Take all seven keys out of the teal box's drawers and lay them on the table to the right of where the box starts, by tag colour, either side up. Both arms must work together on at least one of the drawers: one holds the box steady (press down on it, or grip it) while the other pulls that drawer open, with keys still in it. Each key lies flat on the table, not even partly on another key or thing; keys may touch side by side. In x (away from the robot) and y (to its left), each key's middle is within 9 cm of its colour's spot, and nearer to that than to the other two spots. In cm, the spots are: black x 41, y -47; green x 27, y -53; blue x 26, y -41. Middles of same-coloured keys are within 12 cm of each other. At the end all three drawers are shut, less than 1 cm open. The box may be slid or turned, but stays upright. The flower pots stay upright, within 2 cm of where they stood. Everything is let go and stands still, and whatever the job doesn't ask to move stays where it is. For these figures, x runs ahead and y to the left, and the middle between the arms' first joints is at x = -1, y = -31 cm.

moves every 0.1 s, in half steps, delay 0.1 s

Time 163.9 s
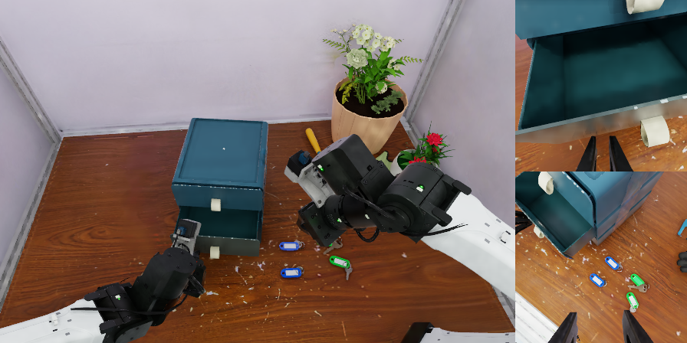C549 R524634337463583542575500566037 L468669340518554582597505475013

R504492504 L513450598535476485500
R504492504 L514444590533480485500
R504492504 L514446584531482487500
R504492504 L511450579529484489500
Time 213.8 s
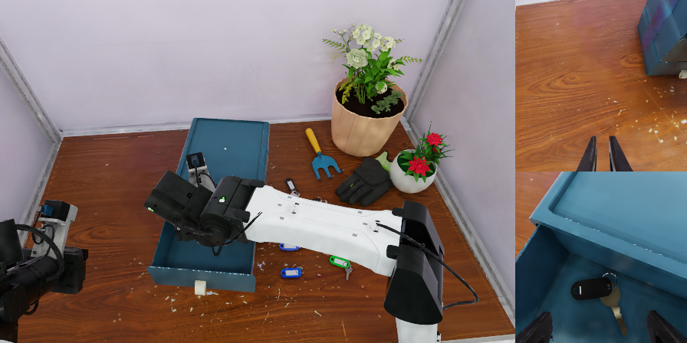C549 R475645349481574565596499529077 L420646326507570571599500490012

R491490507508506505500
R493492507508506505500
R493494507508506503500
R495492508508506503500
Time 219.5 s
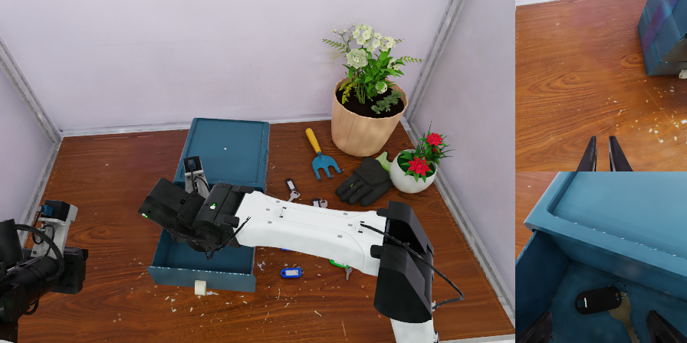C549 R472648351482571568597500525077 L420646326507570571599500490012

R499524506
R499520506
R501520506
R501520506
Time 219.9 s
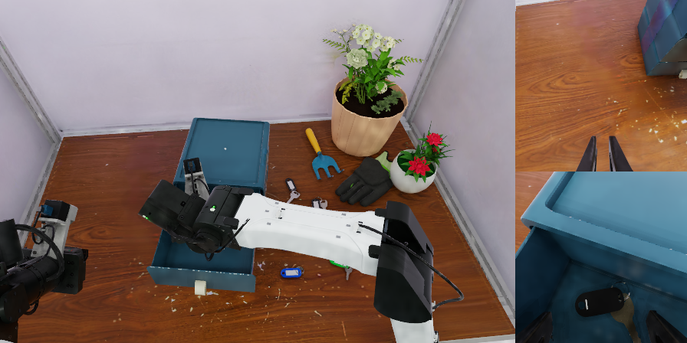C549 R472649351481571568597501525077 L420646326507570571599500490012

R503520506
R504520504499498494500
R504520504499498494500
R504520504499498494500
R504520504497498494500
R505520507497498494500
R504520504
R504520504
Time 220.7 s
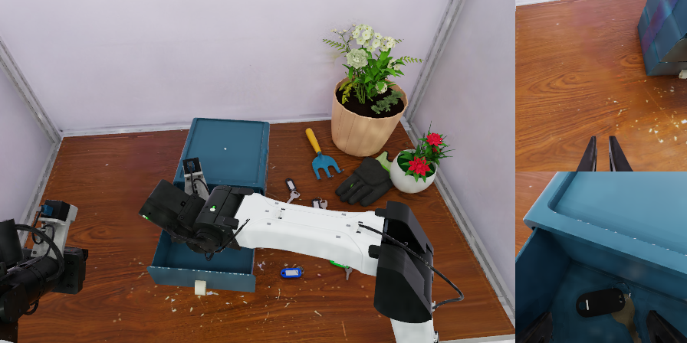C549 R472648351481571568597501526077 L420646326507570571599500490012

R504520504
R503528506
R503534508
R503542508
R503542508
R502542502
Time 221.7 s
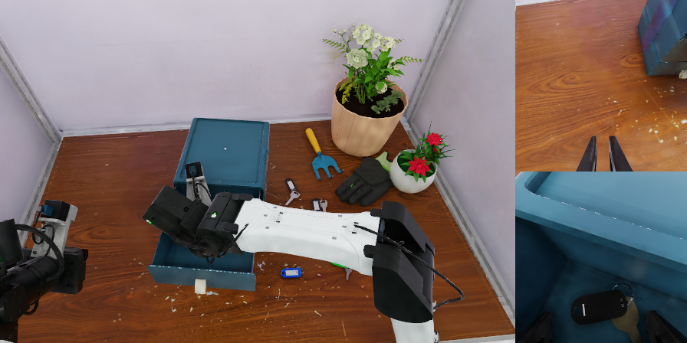C549 R472652352481569570597501525077 L420646326507570571599500490012

R507534493493498493460
R507534493491498493460
R509536493491498493460
R509534493491498493460
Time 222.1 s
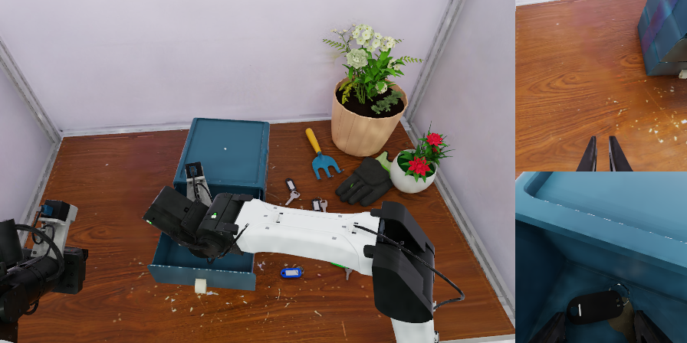C549 R472652352481568571597501525057 L420646326507570571599500490012

R509536493491496493460
R507514495491496493490
R506494497491496493490
R505470490490494495490
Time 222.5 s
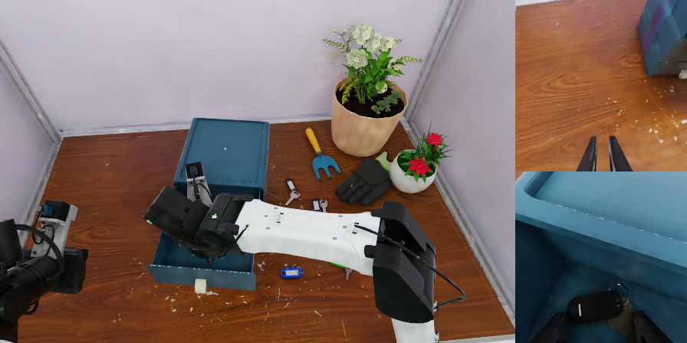C549 R472652352481568571597501525057 L420646326507570571599500490012

R501448484492490497490
R514434477494486499490
R531422473496482500490
R557412471496480502490
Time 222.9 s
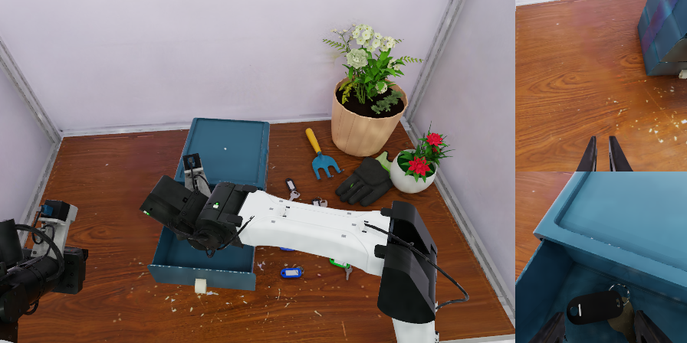C549 R473644351480570569596501528057 L420646326507570571599500490012

R573406470498480502490
R556444477496484500490
R533486487495490493490
R511522495491492489490
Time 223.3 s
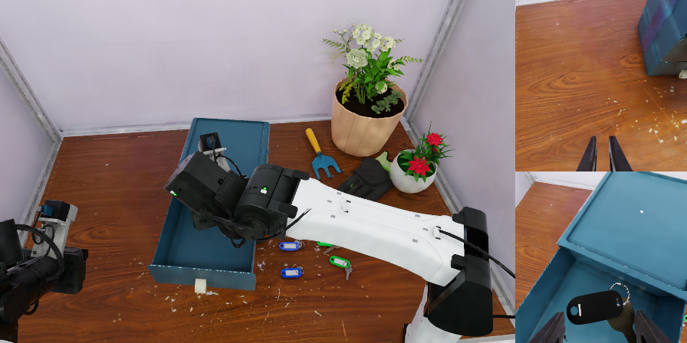C549 R481628347471567569594505534057 L420646326507570571599500490012

R502536496491494487490
R500534498491494491490
R498532500493496491490
R498530502493496493490
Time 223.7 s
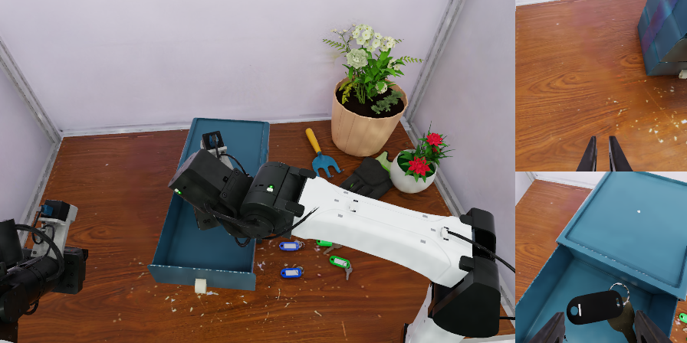C549 R482627346471567568593504536057 L420646326507570571599500490012

R498528502493496493490
R498528502493496493490
R498526502495498493490
R498526502495498493490
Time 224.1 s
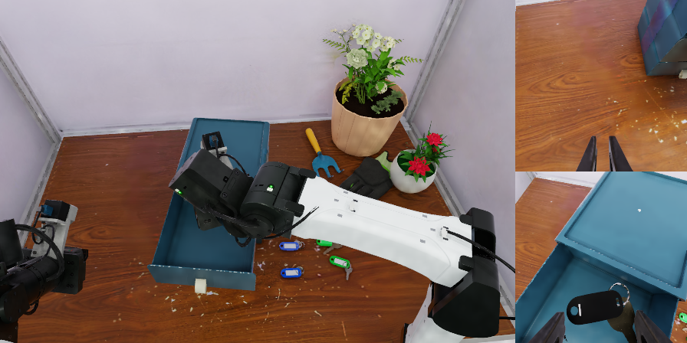C549 R482628346471568567593504536057 L420646326507570571599500490012

R498526502495498493490
R498526502495498493490
R498526502495498493490
R498526502495498493490
R498526502495498493490
R498524500495498493490
R498514498
R500504498
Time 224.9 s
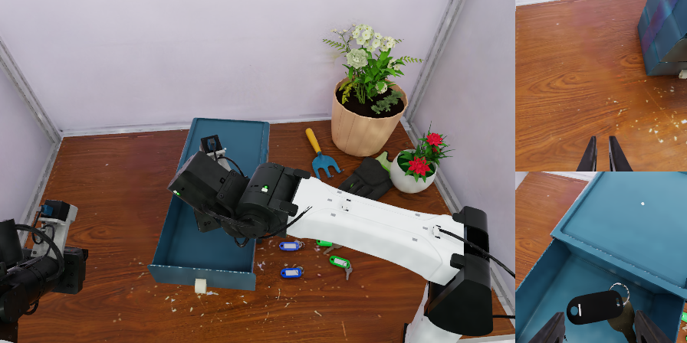C549 R482631347472570566593502536057 L420646326507570571599500490012

hold
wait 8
R528486499500498500490
R555474495
R581462491500496500490
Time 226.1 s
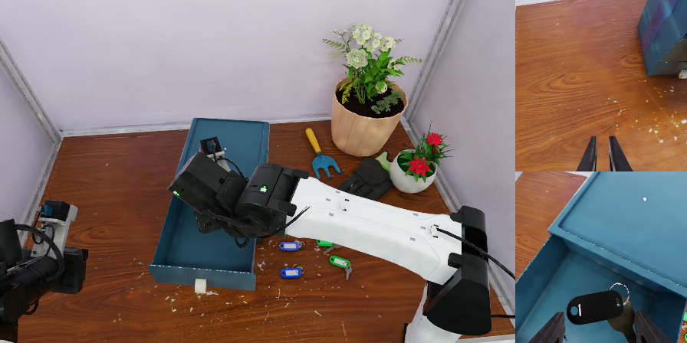C549 R483632346473571565593501537057 L420646326507570571599500490012

R563456490
R565462494502494502490
R569480496502490496490
R586494500499490492490
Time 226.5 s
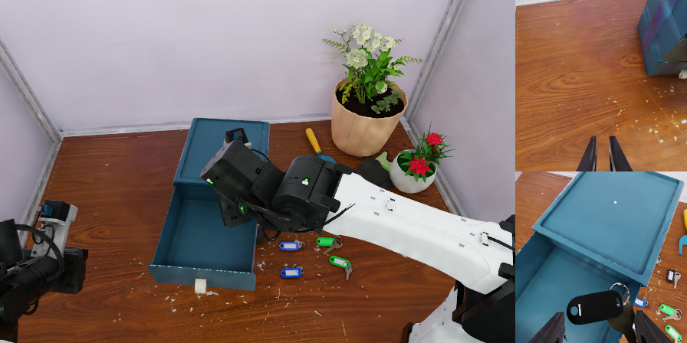C549 R493626346472571565593502538057 L420646326507570571599500490012

R562488498500492496490
R554494507502490498490
R551514517502490498490
R564532528500490496490
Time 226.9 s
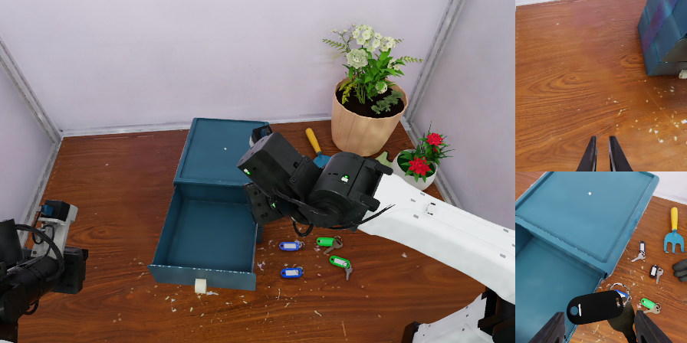C549 R506627348474573564592498540057 L420646326507570571599500490012

R553534539502492500490
R532532543505490507490
R520536548507490509490
R503520534507490511490
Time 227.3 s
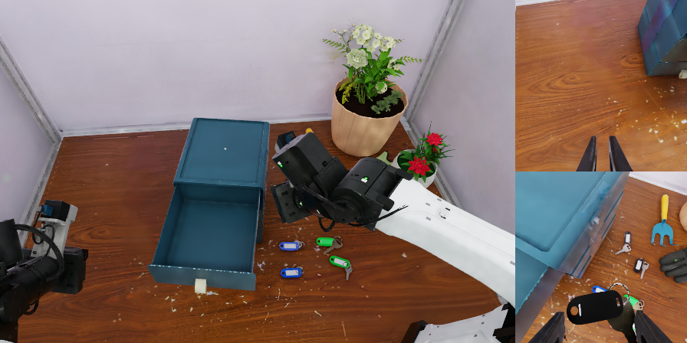C549 R519637354478576561592494540057 L420646326507570571599500490012

R497518538509492513490
R494520544513494515490
R501538552513496513490
R498522540511496511490
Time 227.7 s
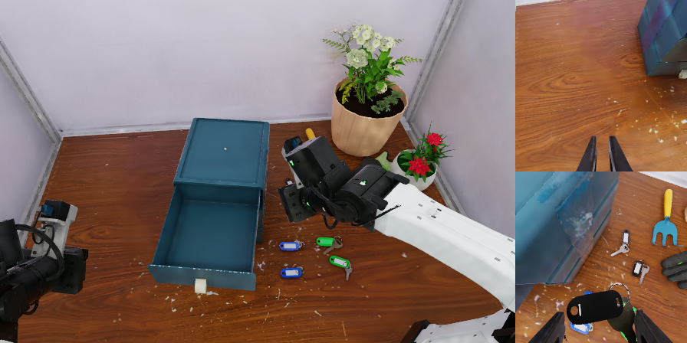C549 R521644358477576561591495541057 L420646326507570571599500490012

R488522541513496511490
R486532547513496513490
R493558552511498511490
R492544539509498509490
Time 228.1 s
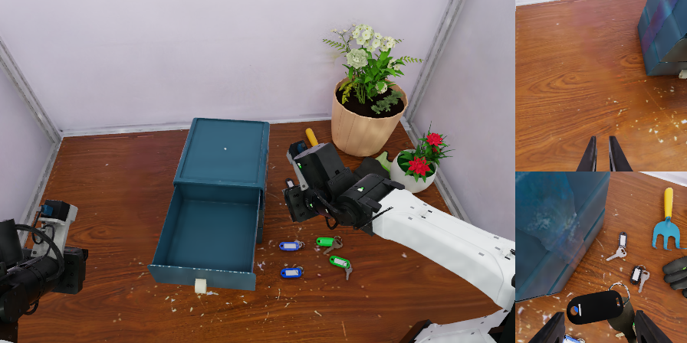C549 R524653364476575562592496540057 L420646326507570571599500490012

R486536539511496509490
R480534542515496511490
R488554547515498511490
R489542535511498509490
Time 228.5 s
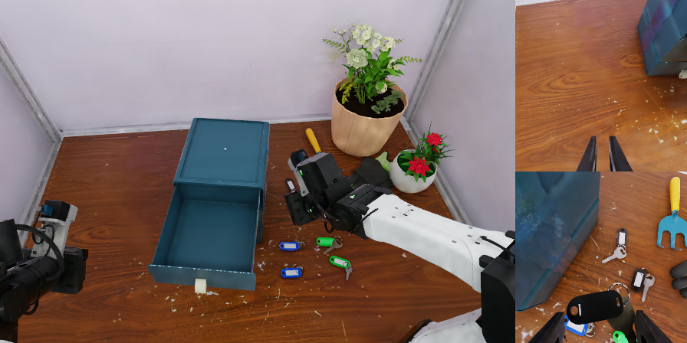C549 R526664369476574563592496540057 L420646326507570571599500490012

R487540531511498509490
R481536534513498511490
R485554535513500511490
R488546527509500509490
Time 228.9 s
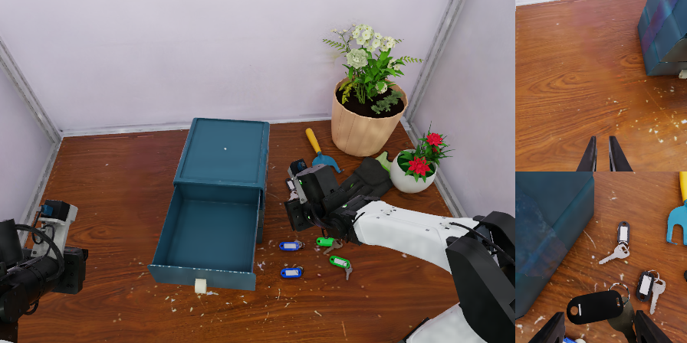C549 R526675372476574563592496539057 L420646326507570571599500490012

R486534523509500509490
R482518524511500511490
R484522523511500511490
R488526517507500509490
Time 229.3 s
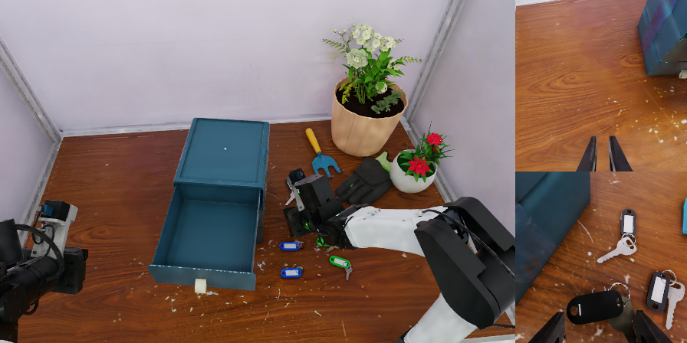C549 R526684374476573564592497539057 L420646326507570571599500490012

R489514513505500509490
R487506513505500509490
R487504513505502509490
R489510509503502508490
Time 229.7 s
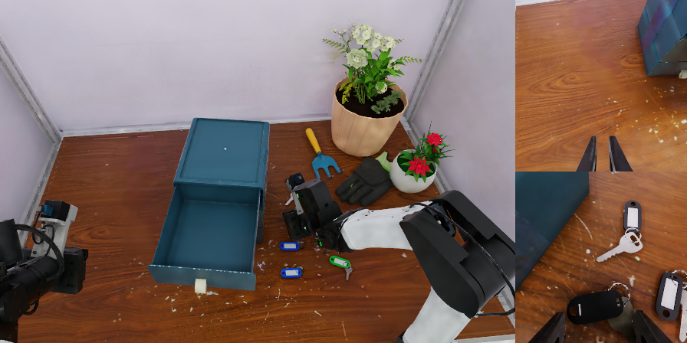C549 R526688374476573564592497538057 L420646326507570571599500490012

R491514507503502508490
R493514507501502508490
R493514507501502508490
R491510507501502508490
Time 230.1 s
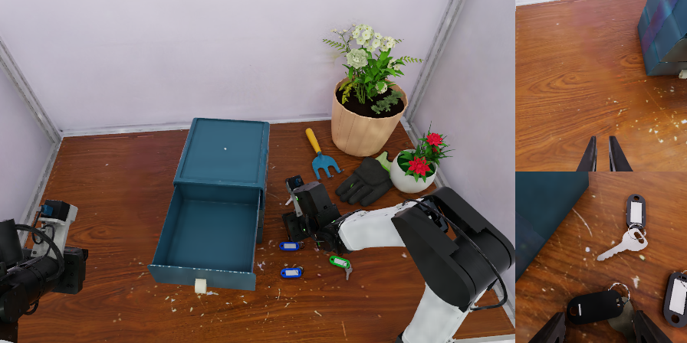C549 R526690375476573563592498538057 L420646326507570571599500490012

R491506505501502506516
R494506501501502506516
R496506500499502506515
R496504500
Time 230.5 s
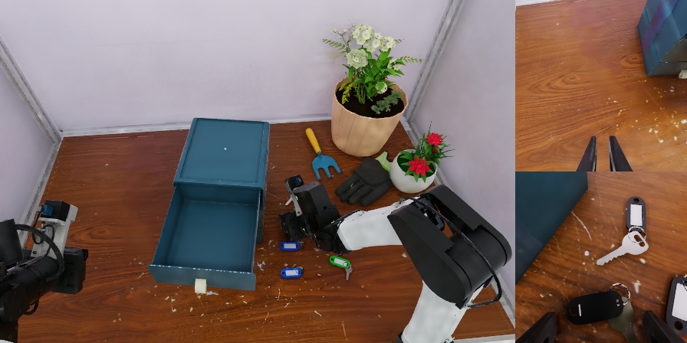C549 R525691376475572564593498538071 L420646326507570571599500490012

R496504500
R496504500
R496504500
R496504500
R496504500
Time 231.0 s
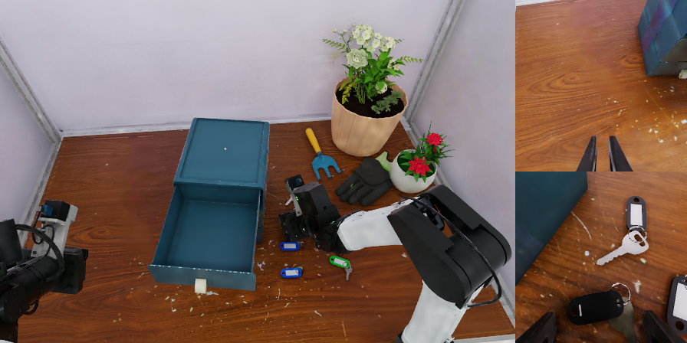C549 R525691376475572564593499537072 L420646326507570571599500490012

R496504500
hold
hold
R500504498
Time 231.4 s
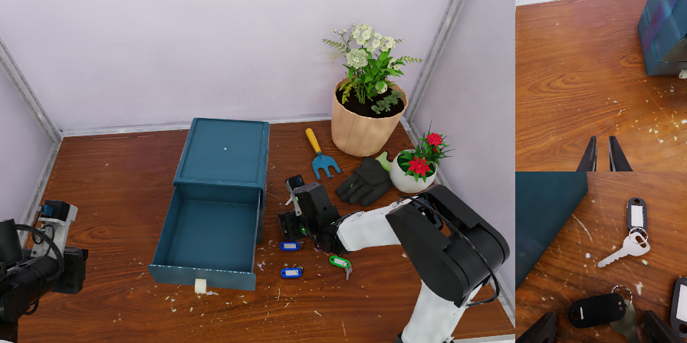C549 R525691376474571565593501537072 L420646326507570571599500490012

R500504496
R500504496
R500504496
R500504496
R500504496
R500504496
R515480493494502497500 L526498484494506501500
R529456491490506497500 L551494468490512501500
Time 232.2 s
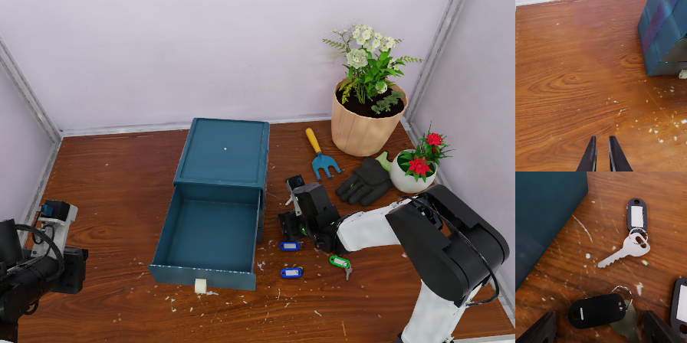C549 R525691376474571565593501537072 L420647326507570571599500490012

R541434486486510497500 L571490452486516501500
R533434495492508499500 L546488460488506499500
R536428497496508500500 L538492459488502497500
R547434490494508497500 L542498458488504497500
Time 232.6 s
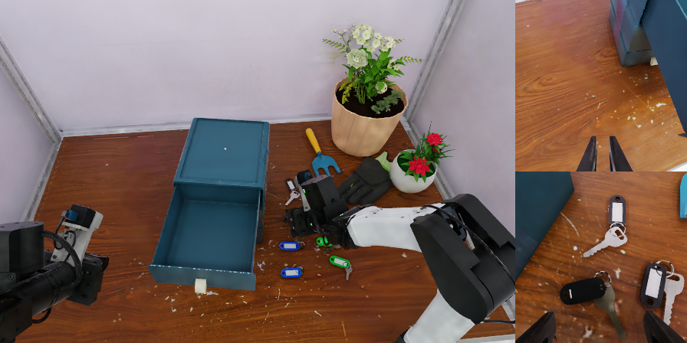C549 R530685374477575562594501533072 L431645321517573566597499476012

R564428486494510497500 L563494451490514495500
R545434494500508500500 L541490464494506495500
R545432494502506500500 L533492469496502498500
R547434490500504498500 L539494469498502500500
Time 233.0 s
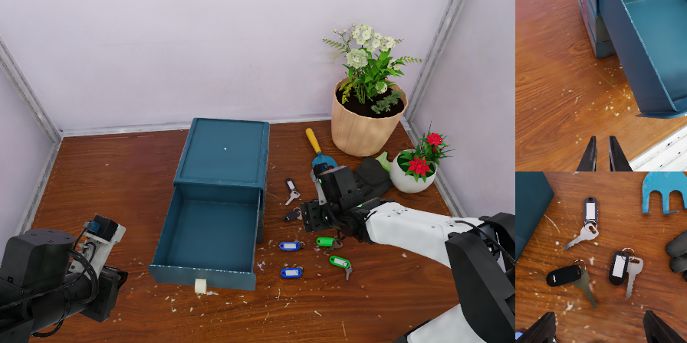C549 R539678372482578560596502527072 L442645314527575560593495463012

R563424488500506496500 L560494461502514500500
R545430494 L534492477
R543430492504502498500 L529492489504496500500
R547434486500502498500 L537494493506496503500
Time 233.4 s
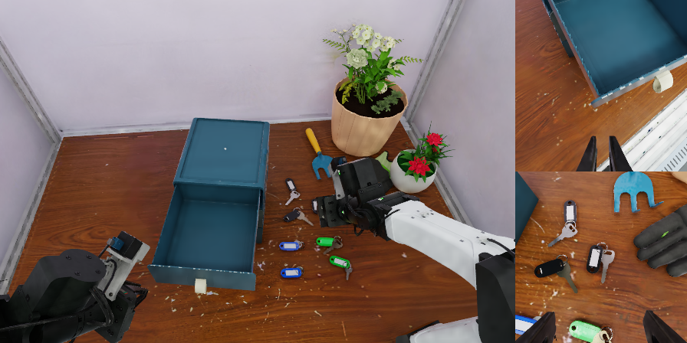C549 R547672370486579560598501521072 L452645307537575555586494450012

R562426484500504496500 L564496482506510503500
R543432490 L545494492506502501500
R542432484504500498500 L530488527514490499500
R546434478502500498500 L523482552520482498500
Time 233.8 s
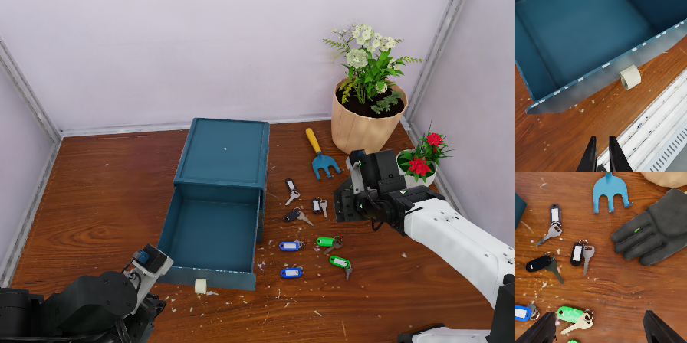C549 R556665368489580559599501517072 L461646303540577550581496442012

R563424474502504498500 L532484563524484500500
R564414476504504498500 L527488579524480498500
R565416474504506498500 L518490590526478496500
R563424472502506498500 L509492597527474494500
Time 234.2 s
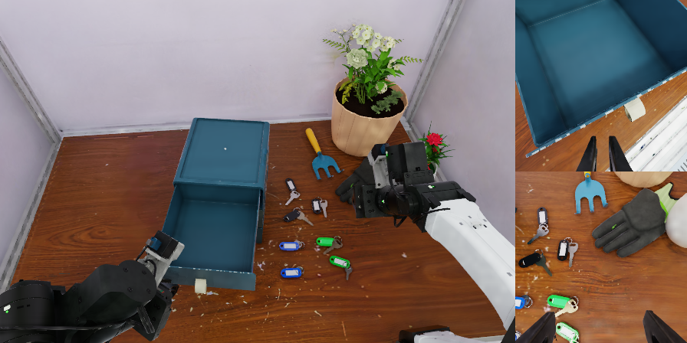C549 R566657365493580559599501510072 L465645311536572559586499449012

R538444475 L511492601529476495500
R516460483 L512490606529474495500
R497474490502492498500 L513490602529476495500
R497474494504492498500 L513486602531474495500
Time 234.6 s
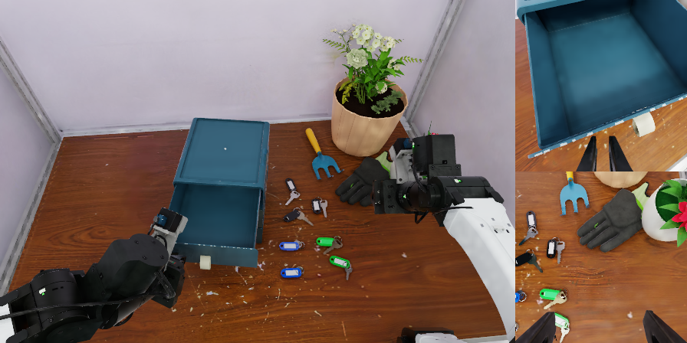C549 R573652363496581558600501506072 L466646325530566569592500460012

R496472498506494499500 L511484603531474493500
R496470502508494499500 L509482599529472493500
R498468502508496499500 L507482601531472493500
R498468502508496499500 L505480601531472493500
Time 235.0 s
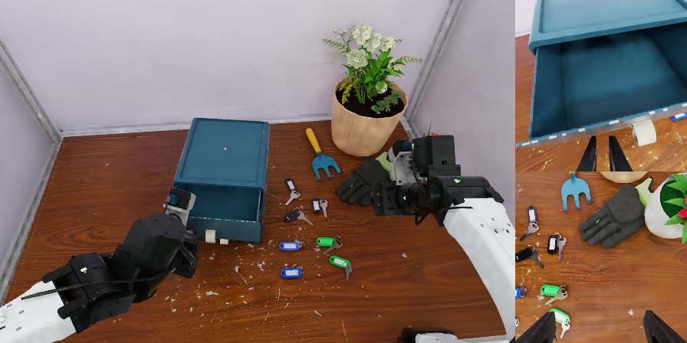C549 R573652362495582557600502507072 L469647339522559578596502472012

R498468504510496499500 L504480593529474493500
R498468504510496499500 L503482583525478494500
R498468504510496499500 L501482572523480494500
R498468504510496499500 L500482568520482496500
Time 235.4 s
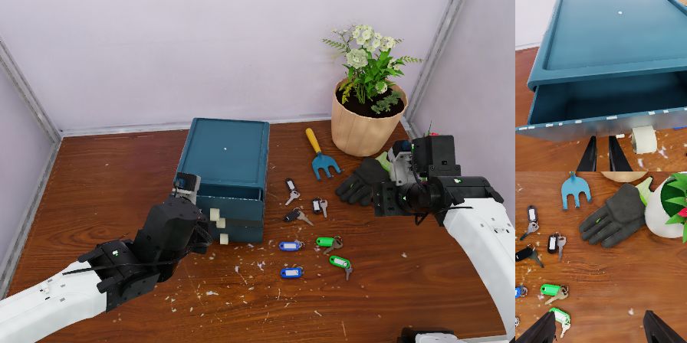C549 R573652362495582557600502507072 L470648350515552584598502481012

R498468504510496499500 L500482568520484496500
R498466504510496499500 L499476550518488498500
R500468504510496499500 L499470534516492497500
R500476504506496499500 L499466492514494497500
